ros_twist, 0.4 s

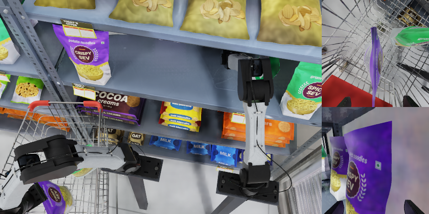R 590 67 194, 54 82 19, 83 -55 -2, 72. L -167 528 -29, 36 17 -92, 68 -73 13, 62. Camera -294 43 1095, 45 9 -89, 20 -98 0

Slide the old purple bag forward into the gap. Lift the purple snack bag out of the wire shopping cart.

right_twist: {linear: {x: 0.058, y: 0.081, z: 0.021}, angular: {x: 0.00, y: -0.02, z: -0.05}}
right_gripper: {position: 0.072}
left_twist: {linear: {x: -0.001, y: -0.001, z: 0.000}, angular: {x: 0.00, y: 0.00, z: 0.00}}
left_gripper: {position: 0.051}
